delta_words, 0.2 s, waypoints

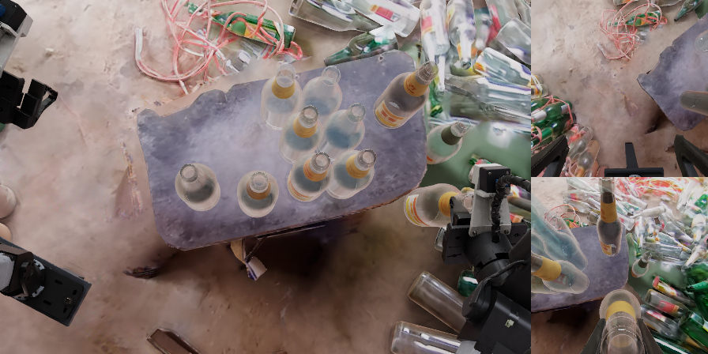R 286 813 126, -2 69 73, 100 -2 5, 28. L -345 765 294, 21 89 40, 89 0 -46, 93. Camera 1078, 0 98 20, 100 0 0

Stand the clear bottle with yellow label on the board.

R left 14 down 2 away 51 tipnear 4 cw 3 tipleft 3 close 28 L right 0
